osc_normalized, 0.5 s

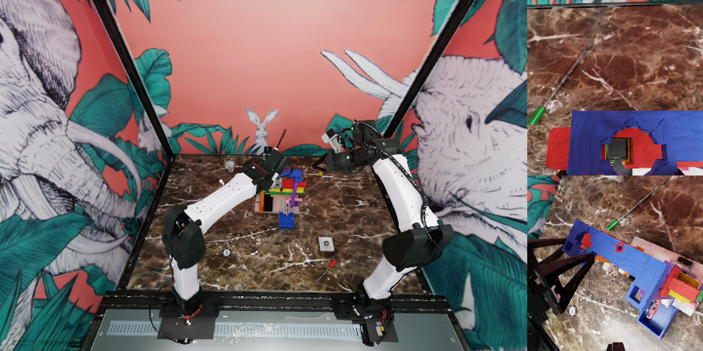R 380 -133 320, 32 69 -65, 40 -72 -57, 0. L 402 35 228, 69 -5 -72, -5 -100 2, 61. Camera -129 56 874, 64 -1 -77, 1 -100 1

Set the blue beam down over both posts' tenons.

[0.000, 0.000, 0.000, 0.000, 0.000, 0.000, 1.00, 0.001, -0.002, 0.002, 0.007, -0.003, 0.000, 0.03]
